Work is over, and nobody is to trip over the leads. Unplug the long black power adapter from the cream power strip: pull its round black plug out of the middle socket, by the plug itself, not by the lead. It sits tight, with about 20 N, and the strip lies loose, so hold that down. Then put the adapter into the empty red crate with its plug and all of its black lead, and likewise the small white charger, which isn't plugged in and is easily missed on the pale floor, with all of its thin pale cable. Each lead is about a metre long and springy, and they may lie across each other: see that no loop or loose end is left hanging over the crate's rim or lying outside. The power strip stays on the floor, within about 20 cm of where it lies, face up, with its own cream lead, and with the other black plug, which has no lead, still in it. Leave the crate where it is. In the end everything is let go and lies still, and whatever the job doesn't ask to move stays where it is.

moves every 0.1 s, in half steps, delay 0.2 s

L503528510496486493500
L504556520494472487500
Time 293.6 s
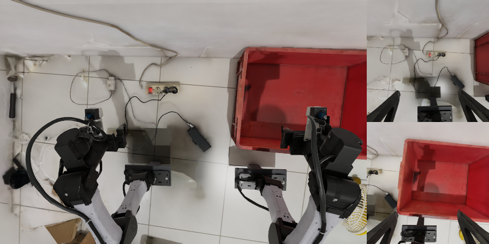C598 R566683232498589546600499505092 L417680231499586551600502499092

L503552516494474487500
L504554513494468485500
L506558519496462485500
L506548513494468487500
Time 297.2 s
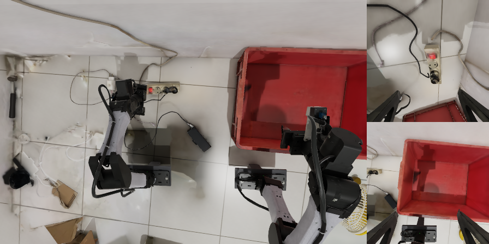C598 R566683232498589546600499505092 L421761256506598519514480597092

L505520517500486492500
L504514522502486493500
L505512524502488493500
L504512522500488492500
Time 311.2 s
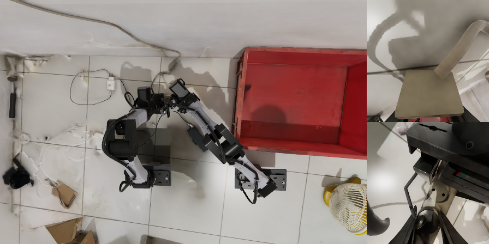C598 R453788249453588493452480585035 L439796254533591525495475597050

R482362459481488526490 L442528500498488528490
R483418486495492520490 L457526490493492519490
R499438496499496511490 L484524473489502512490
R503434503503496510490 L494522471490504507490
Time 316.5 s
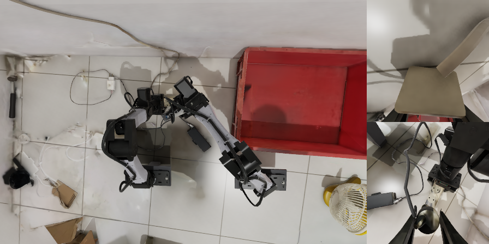C598 R461752241445582481450486586035 L440797251534592521495480598060

R562420519501546496490 L480494523507500510507
R566430518498552492490 L480492525509498510514
R567436522498556492490 L482490524509498508508
R567438522498556492490 L480470518508500506500
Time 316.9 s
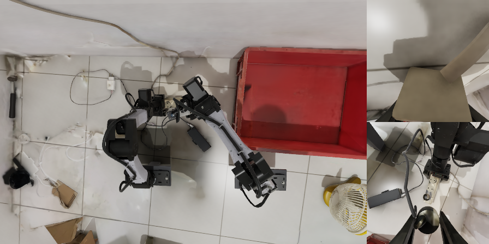C598 R470742243445583490465489593035 L440798249535592519495482598068

R569440524500558492490 L478448511507500504500
R569440524500558492490 L473428508509502504500
R571440523500558492490 L469414509511502503500
R566446518498552494490 L466406506513502502500
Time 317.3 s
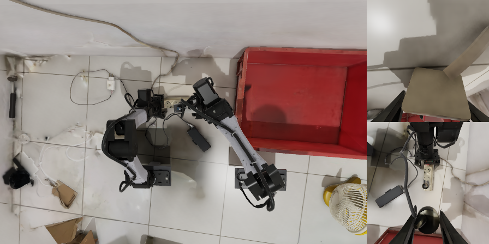C598 R480735247449586502491492599035 L439796248533593517495484599073

R558454514498546494490 L466404497511502503500
R551458512500542494490 L465402494511504503500
R540466507501532496490 L473422500511504503500
R545458510503536495490 L458432506517514510500
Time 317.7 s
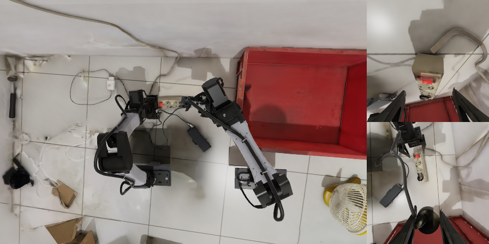C598 R489729250455588512515494599035 L434784247532593519494482598073

R556450513503542495490 L443438504520524517500
R550450513503538497490 L446446507520524517500
R557444517505542496490 L443458519526530524500
R564440519505546496490 L438470524527536530500
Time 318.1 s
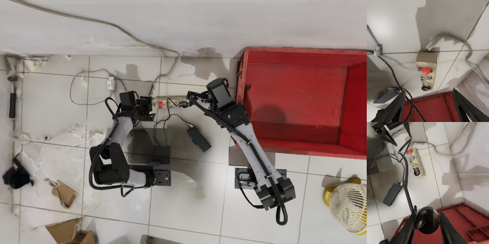C598 R495727252461591516531496595035 L428775245530593520500479598073

R576432524507552494490 L431480526528540533500
R581422527511556495490 L424484533532544537500
R584420525513556494490 L427486534532544537496
R589422520513556494490 L431492528527544536500
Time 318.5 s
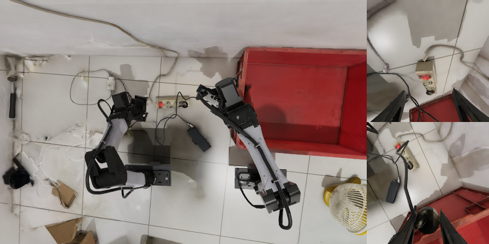C598 R505725253470594520551498586035 L419774247524594525517471594073

R568434518513542496490 L449494517519534528500
R568440513513540496490 L453500512516532527500
R576442509511538495490 L451504512516532527500
R579442506511538495490 L452508508514530525500
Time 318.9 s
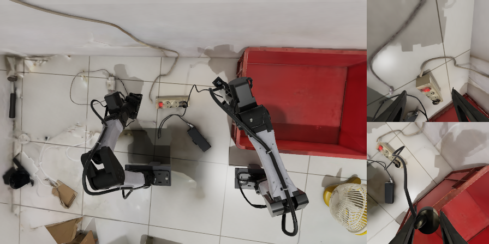C598 R517719255480595525570495571035 L411772251515593534538462584070

R583442505513536496490 L456514500511528524500
R585444498515532496490 L459514502511528522500
R594448493513532494490 L459514502511528522500
R572458489511524495490 L469510501508522519500
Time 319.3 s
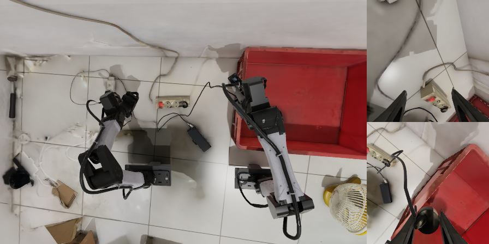C598 R529716255488596527581494558035 L404773254510591541553460575070

R570472484508522493490 L469508501508524519500
R575478478507520494490 L468510503510524520500
R592482471505522494490 L460512505512526521500
R572482475507516494490 L471510500507522517500
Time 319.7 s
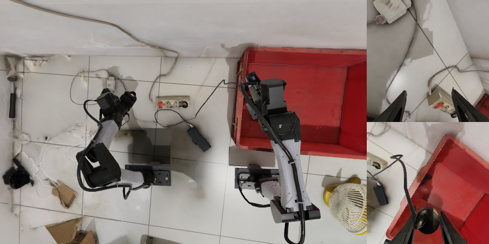C598 R541712255493595530588491547035 L399774256507589545564462566070

R569482474506512492490 L470510498507522517495
R573484472506512492490 L468506505511524518495
R587484470504516493490 L462508507514526519500
R567484474504510493490 L476508503508524514500
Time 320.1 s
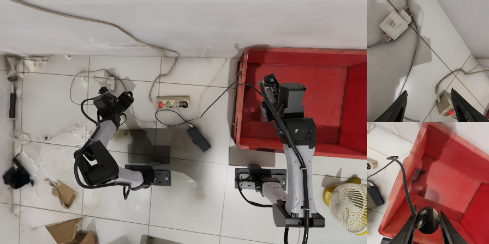C598 R553712252498595531592490537035 L393776257503587549574465558067

R565486473504510493490 L478508504508526514500
R570488469504510493490 L474504510513528517500
R586488467504514491490 L463502515516528520500
R565486473504510493490 L472500512513524515500
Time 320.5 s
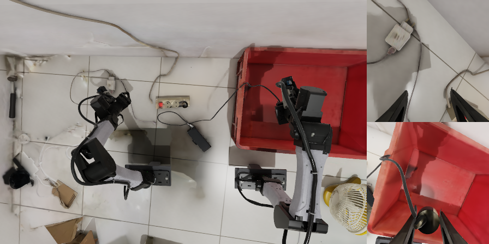C598 R565712250502595530595488529035 L388778258501585553582469549066

R563488473504508493490 L475500514513524515500
R568492470504510493490 L469496522516526518500
R582494468504514493490 L461494524518528520500
R560490476504508493490 L467492522515524516500
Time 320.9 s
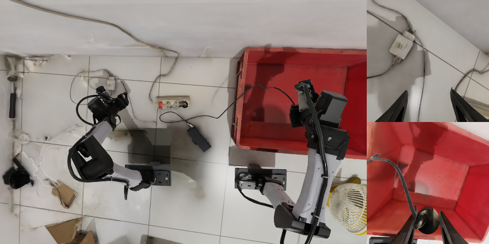C598 R578712246507595530597487521035 L384780258500582557588473539066

R558494479504508493490 L466488525518526518500
R565502479504510493490 L462488528518528520500
R581508477504514493490 L456490529521530521500
R560508478502510493490 L467490524518524518500
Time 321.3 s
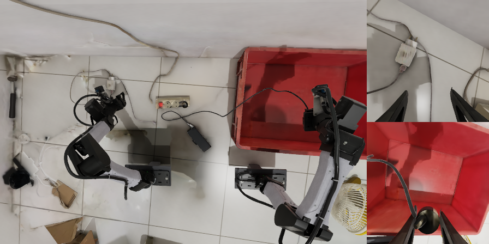C598 R589713243511595528598485513035 L379781259500579561593478528066

R557520481499510496490 L469490524518526518495
R561532482498510499490 L466490527518528520495
R573542479496514499490 L458490529521530521500
R553536482498510499490 L466488525518524518500
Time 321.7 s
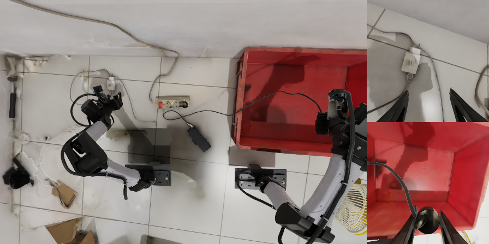C598 R601714239516595528598483504035 L375782261501576565597484517063

R546542485498508501490 L467488524518526518500
R548550486498510501490 L466488527518528520500
R555564482497512503490 L460488526521530523500
R539552484497510503490 L467486522518524520500
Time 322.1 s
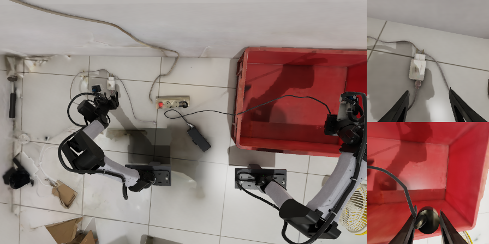C598 R611720237518595526598483497035 L370783263503572569599491506062

R532556487497508503490 L480484518514518513500
R529562492499508502490 L490484515511514509500
R532578489495510506490 L492484515510510505500
R523564485495508506490 L493486512509506504500
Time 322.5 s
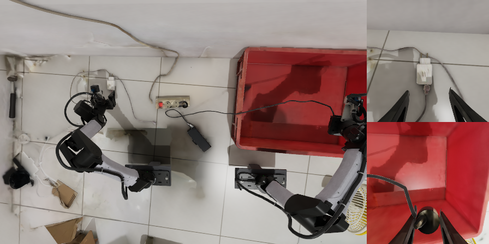C598 R618730235517596523598484492035 L366784264504569572600498497062

R516564489497508505490 L491486511509504504500
R513568494499508504490 L491486511507504504500
R512584492496508507490 L492490509505504503500
R507570488496508507490 L495492506
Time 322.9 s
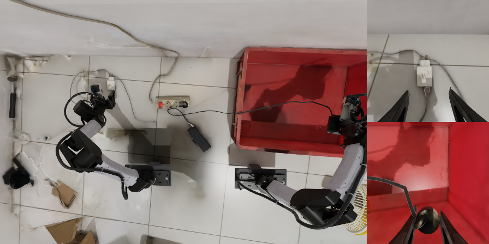C598 R621741235515597520598487488035 L366783265505568574600499495062

R505568490496508507490 L499496502
R505568494497510505490
R505584494498510507490
R499570488496510507490
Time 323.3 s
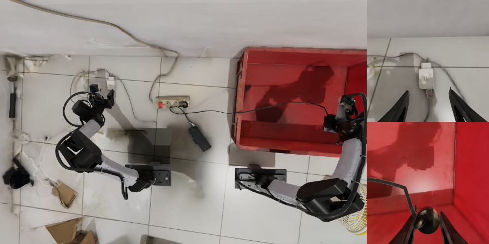C598 R623753234512598518599491487035 L365782266505566575600500493062

R500568487496510507490
R504570493498510507490
R504584493496510509490
R499570488496510509490
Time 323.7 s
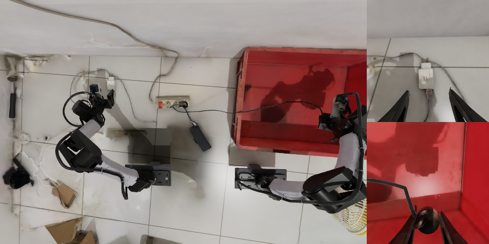C598 R623765234509598516599494485035 L365782266505566575600500493062

R499564490498510507490
R505558494499510504490
R506560492497510505490
R507556490497510503490
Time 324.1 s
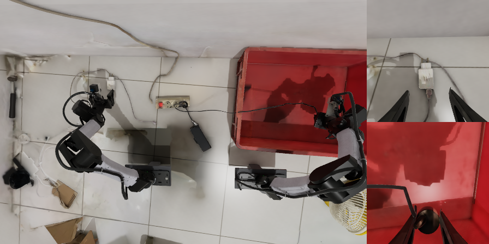C598 R622777234504599514599499483035 L365782266505566575600500493062

R515540494498510501490
R518524497499510498490
R520520498501510496490
R526516503502508491490
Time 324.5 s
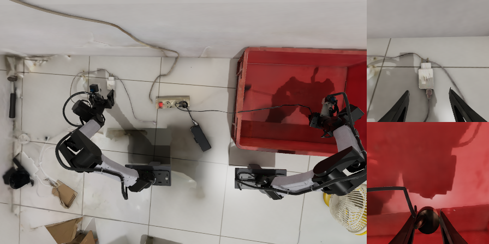C598 R620786233498599512598504482035 L365782266505566575600500493062

R525514501502508491490
R522516498500508492490
R522516498500508494490
R519518494498508494490
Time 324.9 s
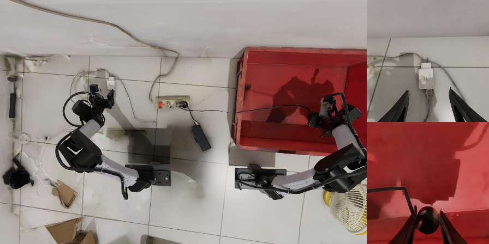C598 R620789233498599513598504481035 L365782266505566575600500493062

R520514496498508494490
R522506498500508492490
R525500499500508492490
R525498499500508492490
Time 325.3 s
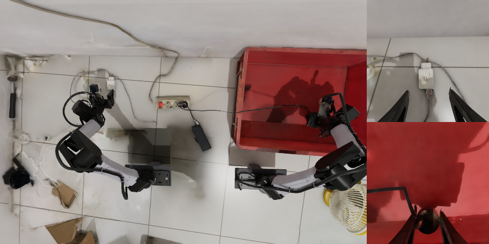C598 R620792233497599512598505481035 L365782266505566575600500493062

R524498497500508492490
R524498497500508492490
R522498498500506492490
R515500496498504494490
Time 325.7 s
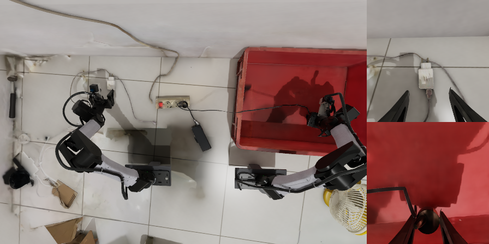C598 R621792233498599513598504480035 L365782266505566575600500493062

R506500498
hold
R499500504
R497500505
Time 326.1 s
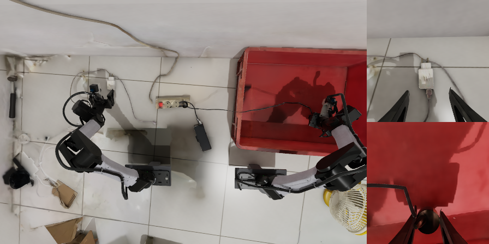C598 R623792232502599512597501477035 L365782266505566575600500493062

R497500505
R497500505
R497500505
R497500505
R497500503
R497500503
R497500503
R497500503501498502536
R499500502500500500536
R498500501500500500528
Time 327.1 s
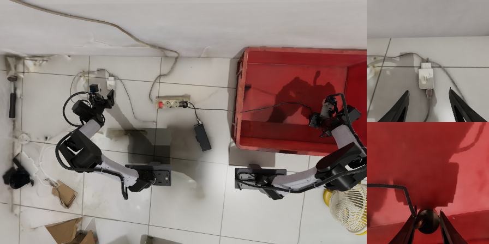C598 R624792232502599512597501477038 L365782266505566575600500493062

R496500499
R495500497
R495500497
R497500497
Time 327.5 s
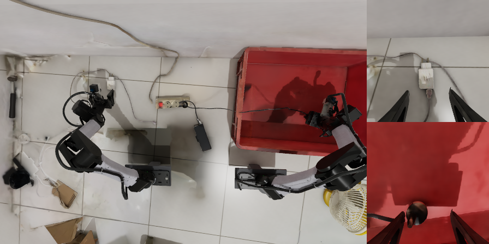C598 R624792233502599512597500477069 L365782266505566575600500493062

R497500497
R497500497
R495452497501500498500
R495404497503500495500
R498360501507500490505
R508334514511500482505
R503336512511500482505
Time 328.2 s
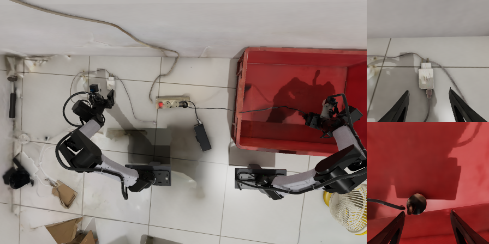C598 R622786231501599511597501477071 L365782266505566575600500493062

R498346507508502485500
R500346508510502485500
R506338515513502482500
R496334516513500482505
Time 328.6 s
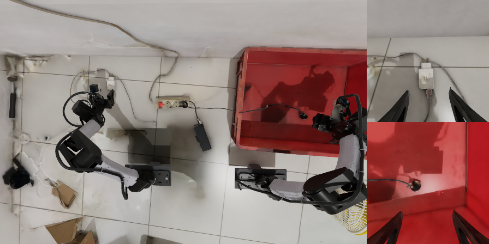C598 R621762231506599514597497478076 L365782266505566575600500493062

R482336511513498482505
R455350503513494486500
R436360496511492488500
R427392492510490491500
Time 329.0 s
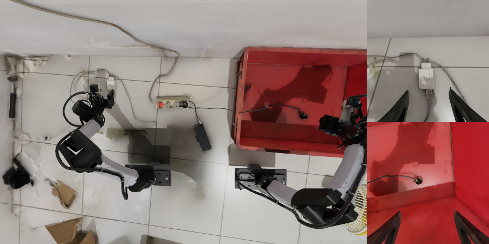C598 R618739231511598517597493479081 L365782266505566575600500493062

R429418492510492493500
R427440486507492496500
R446462485
R438478479501494502500
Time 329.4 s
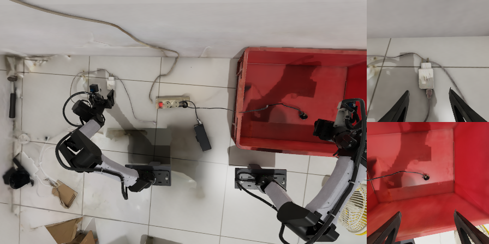C598 R606723230512597522598491485081 L365782266505566575600500493062

R428490473499494504500
R412490469500492506500
R433488476501494504500
R433492476502496506500
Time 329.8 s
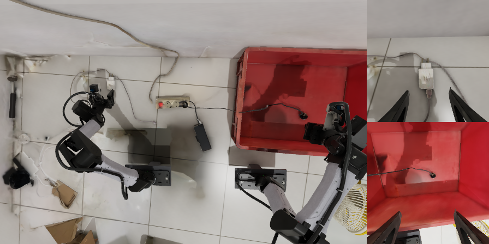C598 R595720228510597522599492490081 L365782266505566575600500493062

R426498474500494506500
R412498469498492509500
R433496476500494506500
R433498476500496506500
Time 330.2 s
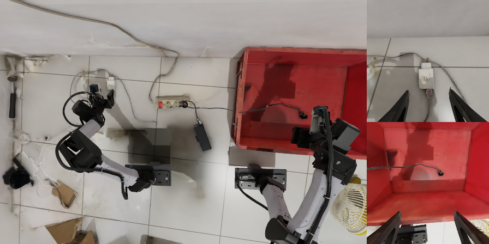C598 R584719225507597522600494496081 L365782266505566575600500493062

R423500472500494508500
R411500467499492511500
R434498473500498508500
R434500475500498508500
